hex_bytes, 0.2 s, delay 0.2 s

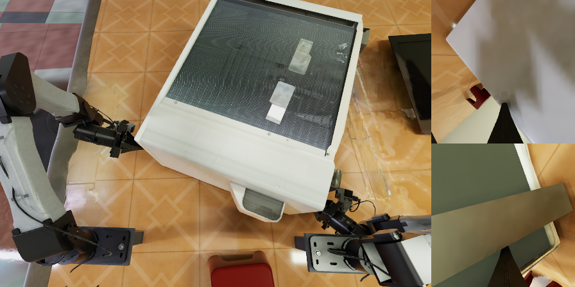R 304 742 80, -61 41 68, 17 91 -39, 0. L -256 671 246, 88 47 -11, 44 -69 57, 0. Camera 887, -1 93 36, 100 1 0

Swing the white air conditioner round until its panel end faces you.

88D7A77D78577F1814FFF7E87BF8277F57F47D5FFF
